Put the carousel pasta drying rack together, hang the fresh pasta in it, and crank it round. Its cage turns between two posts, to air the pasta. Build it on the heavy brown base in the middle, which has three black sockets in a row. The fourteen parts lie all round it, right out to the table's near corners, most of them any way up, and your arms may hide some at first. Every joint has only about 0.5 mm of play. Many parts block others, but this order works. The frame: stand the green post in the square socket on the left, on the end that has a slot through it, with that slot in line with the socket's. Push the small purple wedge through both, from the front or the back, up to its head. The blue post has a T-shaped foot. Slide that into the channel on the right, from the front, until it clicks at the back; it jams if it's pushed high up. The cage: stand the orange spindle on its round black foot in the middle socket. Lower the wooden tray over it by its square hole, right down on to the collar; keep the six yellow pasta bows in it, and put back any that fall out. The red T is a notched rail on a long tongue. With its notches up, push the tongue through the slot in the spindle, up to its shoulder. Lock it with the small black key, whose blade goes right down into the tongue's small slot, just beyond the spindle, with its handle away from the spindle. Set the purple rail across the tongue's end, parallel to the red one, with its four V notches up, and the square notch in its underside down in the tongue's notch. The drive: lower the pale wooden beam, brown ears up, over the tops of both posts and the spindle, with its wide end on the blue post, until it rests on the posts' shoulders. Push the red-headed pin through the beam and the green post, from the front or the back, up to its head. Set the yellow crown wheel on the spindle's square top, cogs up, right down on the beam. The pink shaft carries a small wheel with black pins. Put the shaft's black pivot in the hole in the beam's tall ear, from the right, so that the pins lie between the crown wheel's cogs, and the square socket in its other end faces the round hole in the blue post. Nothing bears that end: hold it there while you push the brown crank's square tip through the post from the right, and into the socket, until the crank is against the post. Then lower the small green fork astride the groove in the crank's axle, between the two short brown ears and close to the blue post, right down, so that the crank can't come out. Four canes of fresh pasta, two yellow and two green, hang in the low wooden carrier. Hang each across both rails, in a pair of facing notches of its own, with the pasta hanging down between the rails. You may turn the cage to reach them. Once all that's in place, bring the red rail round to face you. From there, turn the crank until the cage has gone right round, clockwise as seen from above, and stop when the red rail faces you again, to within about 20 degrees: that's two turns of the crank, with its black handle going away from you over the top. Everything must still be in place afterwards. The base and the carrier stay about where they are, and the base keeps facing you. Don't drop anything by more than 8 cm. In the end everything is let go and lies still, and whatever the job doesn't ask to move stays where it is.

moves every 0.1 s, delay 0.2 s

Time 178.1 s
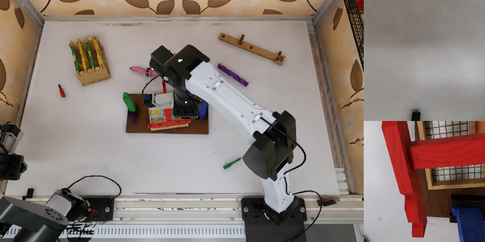C571 R505675316502600493502507600021 L381684277497599511600504494024

L497499481491501497500
L500498484493501497500
L500498485493501497500
L500498485493500496500
L499498484493500496500
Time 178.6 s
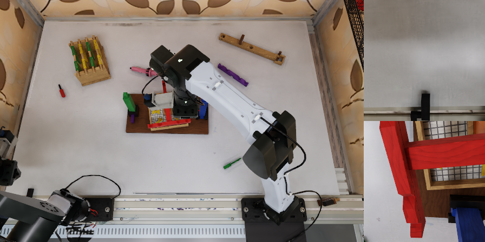C571 R504675316502600494502506600021 L378685273497600506600504495024

L499498484493500496500
L502498486494500496500
L504498489495501496500
L505499491496501496500
L505499492496501497500
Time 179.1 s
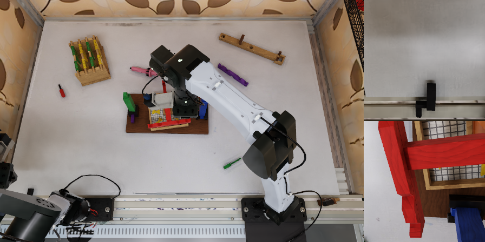C571 R504675316502600494502506600021 L376685271497600503600503496024

L505499492496501497500
L505499492496500497500
L505499493497500497500
L503499495498500497500
L502499497
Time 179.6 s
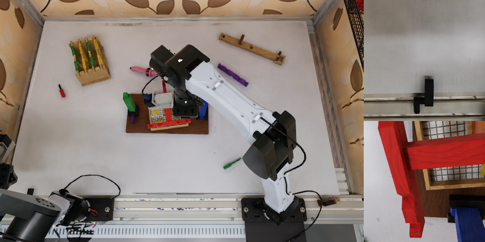C571 R504675316502600494502506600021 L377684269499600501600501496024

hold
hold
hold
hold
hold
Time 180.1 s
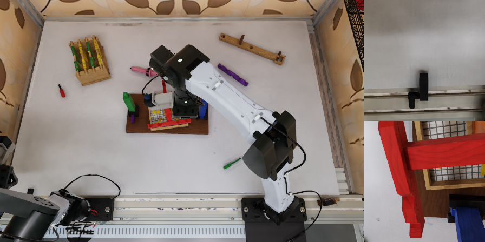C571 R504675316502600494502506600021 L378684268501600499600499495024

L499512496
L499524490
L499538486
L498543486
L494535491501502504500
L492531496501503505500
L491528499501503505500
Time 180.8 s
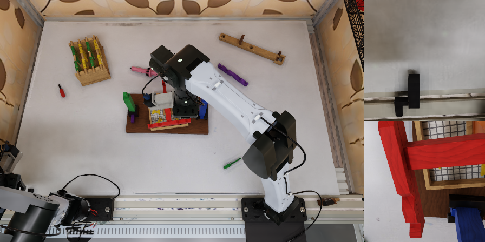C571 R504675316502600494502506600021 L379696262504600498600496497024

L493523500501502503500
L494520500
L495518501501500503500
L498516501
L499515500
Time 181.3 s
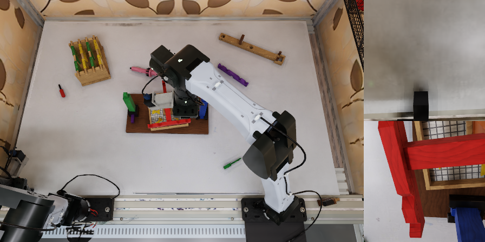C571 R504675316502600494502506600021 L377703262501600499600499495024

L499514500
L499512500
L500513500
L500513500
L502513500
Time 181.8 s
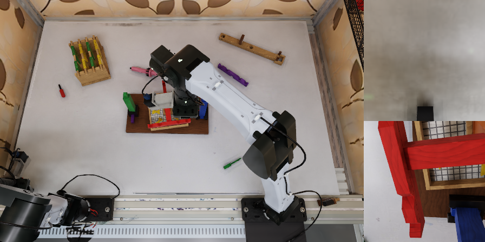C571 R504675316502600494502506600021 L377707262500600499600500495024

L502512500
L501511500
L501509500
L502508500
L502506499
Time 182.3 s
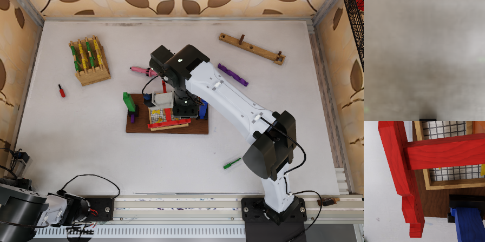C571 R504675316502600494502506600021 L376709262500600499600500495024

L503506499
L504506499
L504506499
L503504499
L501502500
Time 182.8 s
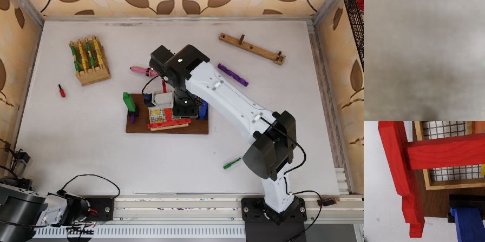C571 R504675316502600494502506600021 L377710262500600499600500495024

hold
hold
hold
hold
L500500500500500500476
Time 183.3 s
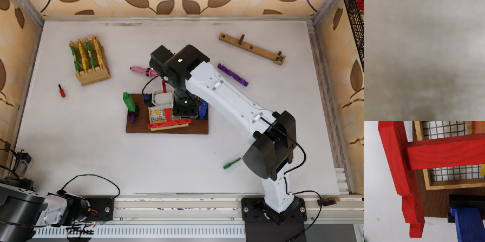C571 R504675316502600494502506600021 L377711262499600499600501495024

L500500500500500500476
L500500500500500500490
L500500500500500500490
L500500500500500500490
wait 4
L500491501
L501482501
L502475513
L501471524
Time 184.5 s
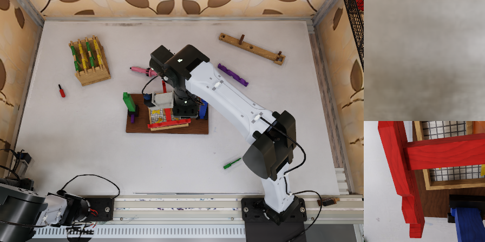C571 R504675316502600494502506600021 L378710262501600499600499495011

L503478537
L507486540
L508492542500496499490
L504495528500494499490
L502495530500493500490
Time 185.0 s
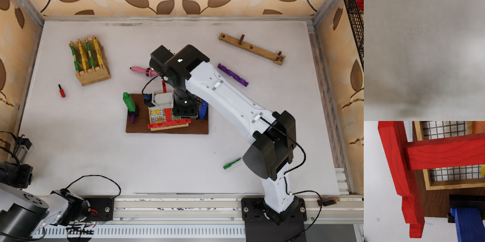C571 R504675316502600494502506600021 L379704275499600500599501490011

L501495534501494500490
L502495542501496500490
L502495543501496501490
L501494541502495501490
L499494533502495501490
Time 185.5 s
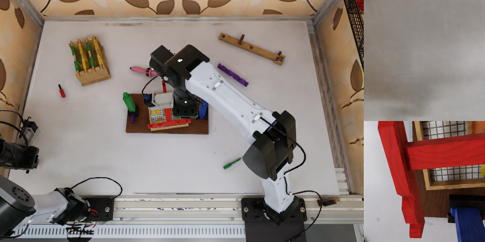C571 R504675316502600494502506600021 L381704288500600498600499491011

L498498527502495501490
L499502523502496501490
L499502518502497501490
L497504514502498501490
L495505511503498502490
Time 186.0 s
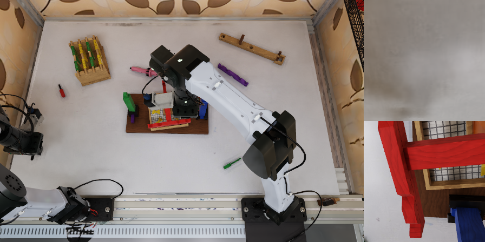C571 R504675316502600494502506600021 L382705297501600497600499494011

L496507510503498502490
L497506509503499501490
L499508506
L500509505
L500509504
